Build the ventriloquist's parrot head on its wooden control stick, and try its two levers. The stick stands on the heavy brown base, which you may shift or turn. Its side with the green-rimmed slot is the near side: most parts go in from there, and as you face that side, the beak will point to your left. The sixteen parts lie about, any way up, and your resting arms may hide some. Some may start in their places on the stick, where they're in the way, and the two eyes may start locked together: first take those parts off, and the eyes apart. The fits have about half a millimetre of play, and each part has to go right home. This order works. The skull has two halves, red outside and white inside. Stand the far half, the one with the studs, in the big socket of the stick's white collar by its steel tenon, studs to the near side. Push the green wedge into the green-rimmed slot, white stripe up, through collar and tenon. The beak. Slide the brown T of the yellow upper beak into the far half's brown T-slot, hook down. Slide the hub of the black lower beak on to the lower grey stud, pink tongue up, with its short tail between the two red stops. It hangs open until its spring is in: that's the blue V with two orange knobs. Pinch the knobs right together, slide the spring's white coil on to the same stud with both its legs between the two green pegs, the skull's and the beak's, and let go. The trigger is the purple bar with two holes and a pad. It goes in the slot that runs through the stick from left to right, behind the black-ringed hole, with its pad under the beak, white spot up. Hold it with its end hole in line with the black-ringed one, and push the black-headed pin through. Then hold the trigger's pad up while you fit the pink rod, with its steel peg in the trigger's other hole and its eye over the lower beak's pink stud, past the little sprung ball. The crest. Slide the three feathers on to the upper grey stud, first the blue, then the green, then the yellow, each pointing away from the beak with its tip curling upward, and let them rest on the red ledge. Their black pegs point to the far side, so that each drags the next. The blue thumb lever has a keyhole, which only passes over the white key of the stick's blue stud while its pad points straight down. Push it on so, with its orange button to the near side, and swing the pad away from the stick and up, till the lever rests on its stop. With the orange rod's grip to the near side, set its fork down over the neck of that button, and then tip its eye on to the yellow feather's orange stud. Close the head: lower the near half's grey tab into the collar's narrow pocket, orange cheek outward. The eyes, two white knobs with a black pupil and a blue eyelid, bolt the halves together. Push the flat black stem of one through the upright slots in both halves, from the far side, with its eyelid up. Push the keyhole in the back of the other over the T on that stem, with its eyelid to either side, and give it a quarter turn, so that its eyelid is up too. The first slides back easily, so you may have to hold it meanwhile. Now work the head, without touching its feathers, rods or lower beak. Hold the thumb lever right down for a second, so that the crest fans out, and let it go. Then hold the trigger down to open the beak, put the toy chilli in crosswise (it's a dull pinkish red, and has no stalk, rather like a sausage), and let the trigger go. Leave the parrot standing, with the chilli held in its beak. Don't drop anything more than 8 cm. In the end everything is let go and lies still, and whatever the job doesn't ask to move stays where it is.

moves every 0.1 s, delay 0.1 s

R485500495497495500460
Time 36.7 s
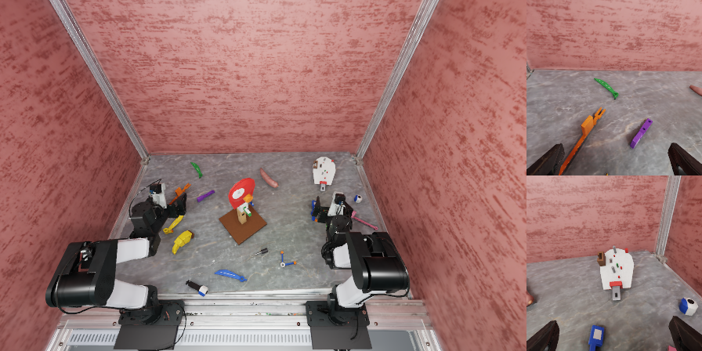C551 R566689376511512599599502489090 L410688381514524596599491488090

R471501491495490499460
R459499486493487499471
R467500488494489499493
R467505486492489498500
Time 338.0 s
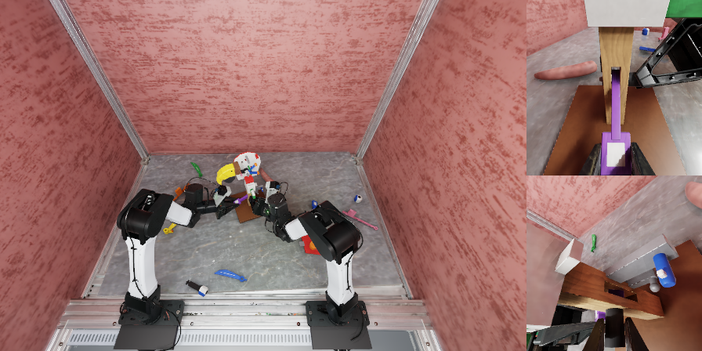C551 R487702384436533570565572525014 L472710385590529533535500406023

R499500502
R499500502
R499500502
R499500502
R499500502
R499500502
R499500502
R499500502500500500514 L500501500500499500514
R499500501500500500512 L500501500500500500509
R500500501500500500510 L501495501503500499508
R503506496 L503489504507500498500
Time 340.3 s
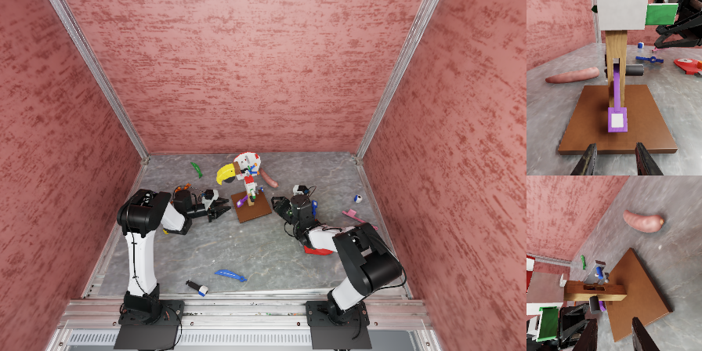C551 R512695378451541576557582492026 L463709382593516533533502406032

R545531474470519509500 L502500499
R544530473470519509500
R542530473471518510500 L501498503
R540529473471518511500 L501499502
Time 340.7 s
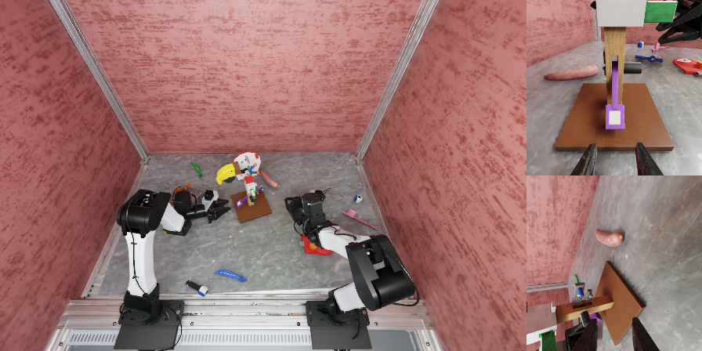C551 R526696376462551577544583467026 L463710382593516534534500406032

R537526474472517511500
R536522476473517512500
R534518477474517512500
R533517477475518513500
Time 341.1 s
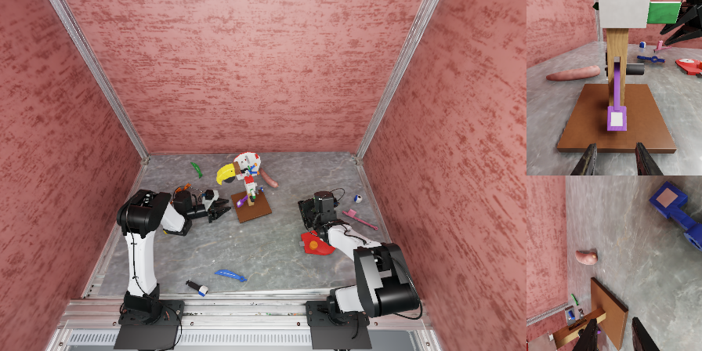C551 R539699375470562572527578444026 L463710382592516535535500406032

R532517476474518513500
R532518475474518513500
R531518475474518513500
R530520474474518513500
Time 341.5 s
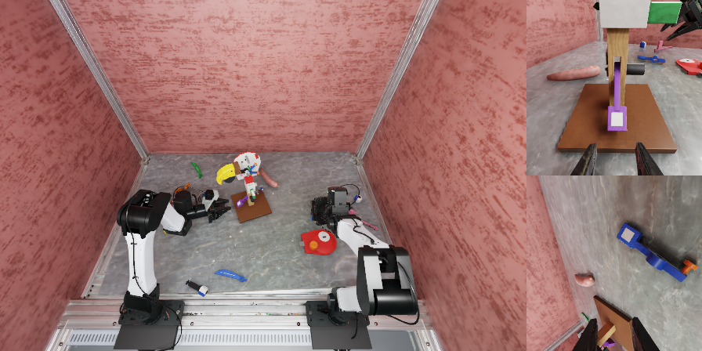C551 R551698375476569568507571430026 L463710382592516535535501406032

R529524473472517514500
R528526473471518514500
R527525473471518515500
R525524472472518515500
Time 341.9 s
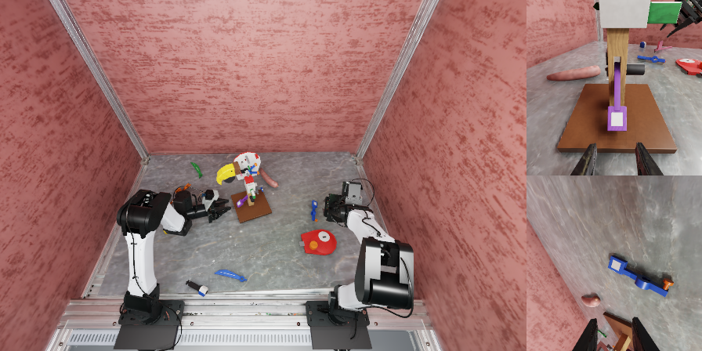C551 R563699375481577560486559420026 L463710382592516535535501406032

R524523471472518515500
R523523470472518515500
R522522471472518516500
R521521470471518516500
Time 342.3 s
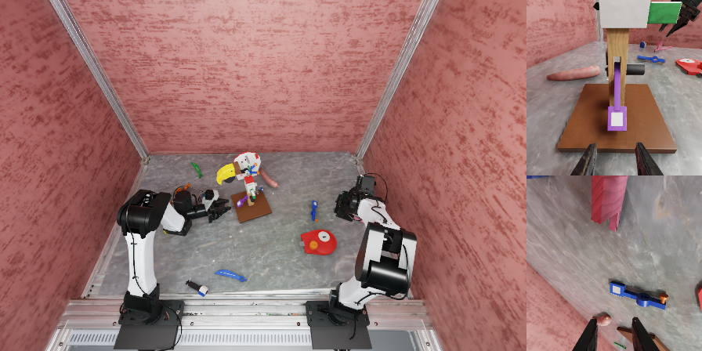C551 R575701375483585551465543417026 L463710382592516535535501406032

R519521470471519517500
R517521470471519517500
R515520473474518516500
R512519477477516515500
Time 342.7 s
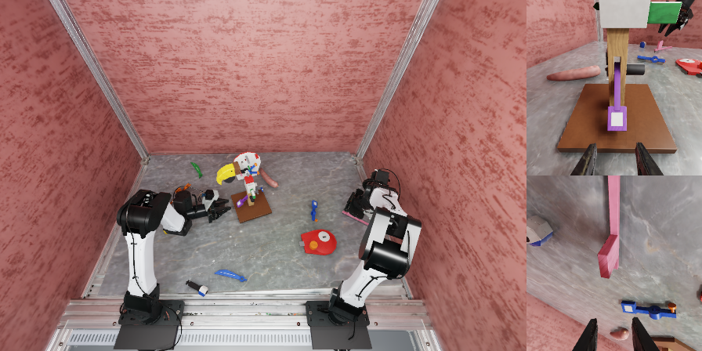C551 R586703376483590541449528419026 L463710382592516535535501406032

R507516479480514513500
R498514477483510511500
R495514477484508511500
R494514478485508510500
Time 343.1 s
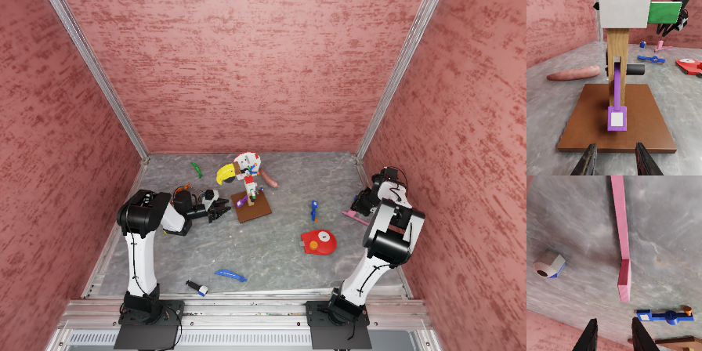C551 R595705378482592535437517424026 L463710382592516535535501406032

R496515480485508510500
R495515479486507510500
R494514479486507509500
R494513479487506509500
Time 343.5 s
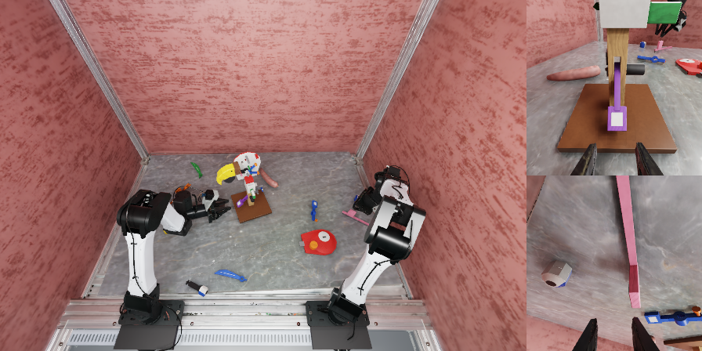C551 R598706379482593533432513427026 L463710382592516535535501406032

R493513479487506509500
R493513479487506509500
R490513478487505509500
R488512477487504509500
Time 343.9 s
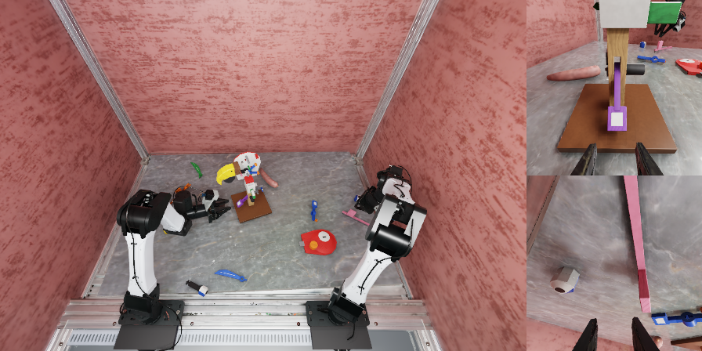C551 R600706380482593533430511430026 L463710382592516535535501406032

R486511476488503509500
R486511475488503508500
R486511475488503508500
R485511475488503508500
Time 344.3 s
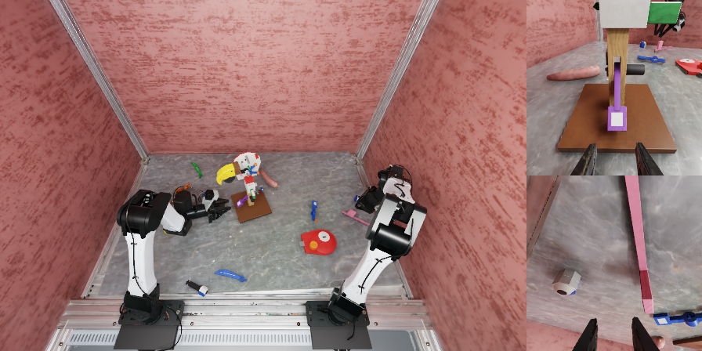C551 R601706381482593532429510430026 L463710382592516535535501406032

R486511477489502507500
R488510480491501506500
R490509484493501505500
R493506488495500504500
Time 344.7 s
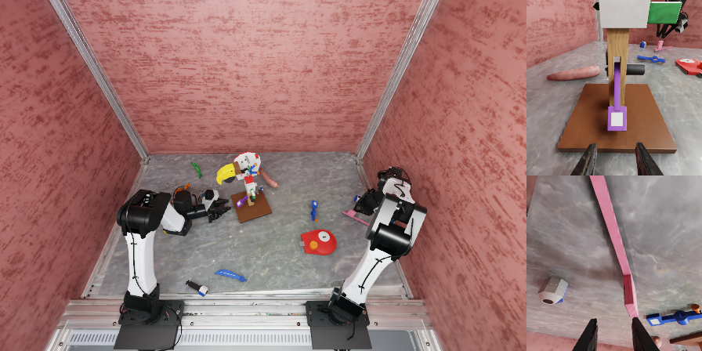C551 R598708377478594527427503431026 L463710382592516535535501406032

R496503494497500502500
R499500498
hold
hold
